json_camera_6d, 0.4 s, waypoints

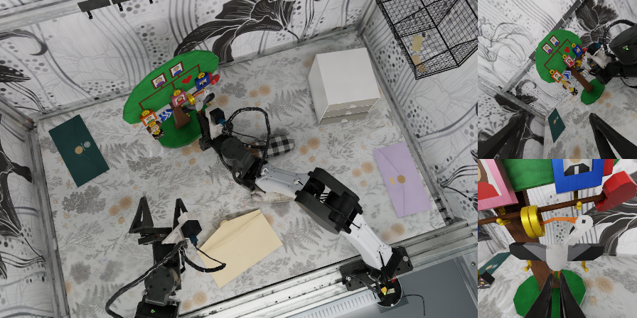R -107 -123 1061, -57 -77 29, 81 -48 34, 12. L -177 103 854, -13 -95 29, 69 12 71, 91. Camera 1112, 0 -28 -96
{"right": {"position": [-0.107, -0.123, 1.061], "rotation": [0.120, -0.431, -0.894, 0.810, -0.478, 0.339], "gripper": 0.012}, "left": {"position": [-0.177, 0.103, 0.854], "rotation": [0.709, -0.294, -0.641, 0.693, 0.120, 0.711], "gripper": 0.091}}

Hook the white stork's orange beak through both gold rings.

{"right": {"position": [-0.112, -0.115, 1.059], "rotation": [0.060, -0.403, -0.913, 0.811, -0.514, 0.280], "gripper": 0.000}, "left": {"position": [-0.177, 0.104, 0.854], "rotation": [0.708, -0.295, -0.641, 0.693, 0.121, 0.710], "gripper": 0.092}}
